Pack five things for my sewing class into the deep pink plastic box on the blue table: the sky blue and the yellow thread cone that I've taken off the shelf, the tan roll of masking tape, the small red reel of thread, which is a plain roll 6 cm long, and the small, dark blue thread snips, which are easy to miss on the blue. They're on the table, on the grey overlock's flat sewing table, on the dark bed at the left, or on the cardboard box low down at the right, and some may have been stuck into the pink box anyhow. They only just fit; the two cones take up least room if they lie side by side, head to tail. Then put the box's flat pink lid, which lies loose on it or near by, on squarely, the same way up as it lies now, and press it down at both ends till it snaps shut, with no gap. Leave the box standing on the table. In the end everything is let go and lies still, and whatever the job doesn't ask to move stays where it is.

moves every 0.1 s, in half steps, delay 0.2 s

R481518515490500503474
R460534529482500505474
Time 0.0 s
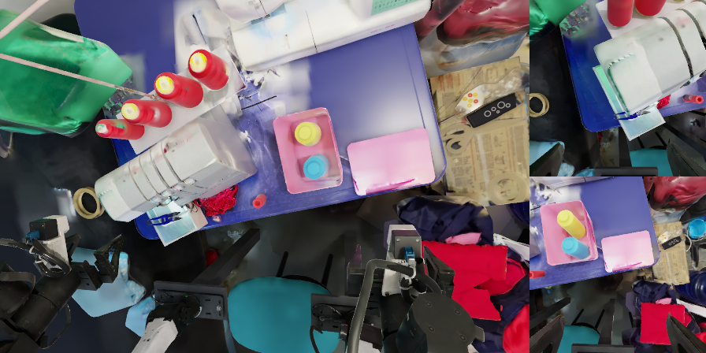C605 R519632209498588548600499506091 L384633203498589546600500504092

R453540539478500506488
R451538543480504505500
R451532543482506501500
R447534542480506501500
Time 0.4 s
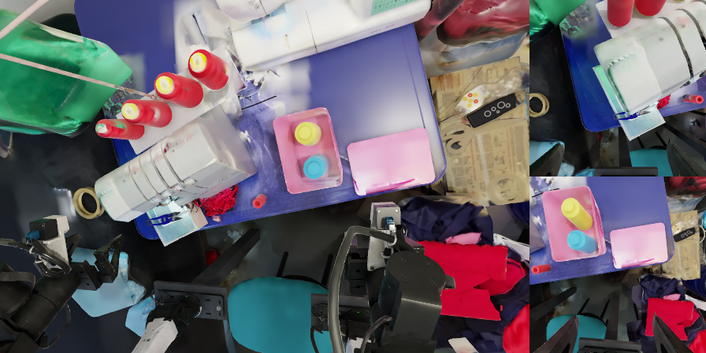C605 R513640213493593537600504508066 L384633203498589546600500504092

R464524534486506499500
R465526536488506499500
R459526539488506497500
R449536545486504497500
